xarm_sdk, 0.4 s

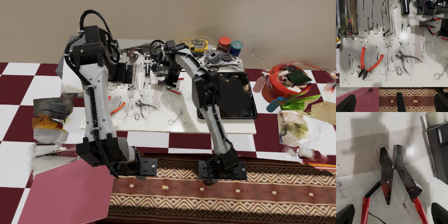R 460 49 32, 4 19 -98, 98 -19 0, 94. L 273 243 295, 44 0 -90, -1 -100 0, 94. Camera -165 26 846, 47 3 -88, 4 -100 -2
right.set_servo_cartesian([460.3, 49.5, 31.9, 179.8, -11.5, 78.8])
right.set_gripper_position(850)
left.set_servo_cartesian([273.4, 243.4, 295.4, -179.9, -26.2, -0.7])
left.set_gripper_position(850)

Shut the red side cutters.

right.set_servo_cartesian([462.2, 50.0, 30.4, 179.3, -12.0, 78.6])
